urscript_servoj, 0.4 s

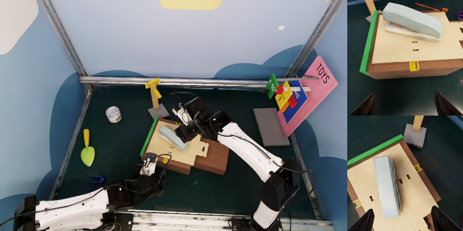R joints 41 102 96 -49 -3 -5, 345 0 209, 40 41 -82, 72 -69 1, 75. L joints -67 53 33 -31 -38 -37, 186 120 140, 76 -23 -61, -29 -96 -1, 81. Camera -100 17 963, 56 4 -83, 4 -100 -1
servoj([0.7085, 1.7780, 1.6724, -0.8597, -0.0459, -0.0873]) # right
rq_move(61) # right
servoj([-1.1725, 0.9186, 0.5765, -0.5330, -0.6638, -0.6403]) # left
rq_move(47) # left

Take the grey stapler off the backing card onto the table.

servoj([0.7688, 1.8857, 1.6996, -0.8694, -0.0794, -0.1410]) # right
servoj([-1.1800, 0.9142, 0.5903, -0.5542, -0.7100, -0.6776]) # left
rq_move(49) # left
